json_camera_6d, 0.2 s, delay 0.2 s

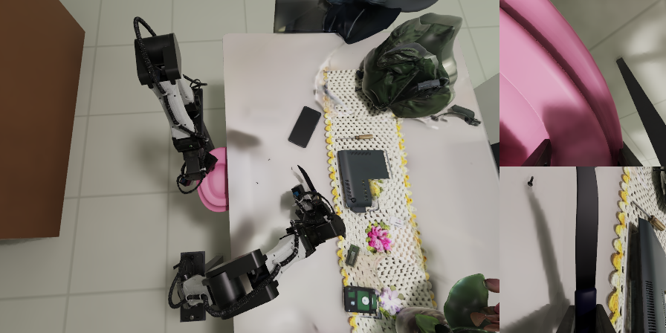R 230 106 860, 30 -57 77, 75 -36 -56, 17. L -169 -5 977, 11 30 95, -83 -49 25, 51. Camera 897, 0 -25 -97
{"right": {"position": [0.230, 0.106, 0.860], "rotation": [-0.596, -0.739, -0.316, 0.745, -0.362, -0.560], "gripper": 0.017}, "left": {"position": [-0.169, -0.005, 0.977], "rotation": [-0.541, 0.817, -0.200, -0.834, -0.490, 0.254], "gripper": 0.051}}

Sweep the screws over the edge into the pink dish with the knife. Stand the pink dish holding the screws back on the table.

{"right": {"position": [0.244, 0.075, 0.840], "rotation": [-0.882, -0.464, -0.079, 0.352, -0.541, -0.764], "gripper": 0.000}, "left": {"position": [-0.169, -0.004, 0.977], "rotation": [-0.541, 0.817, -0.200, -0.834, -0.489, 0.254], "gripper": 0.013}}
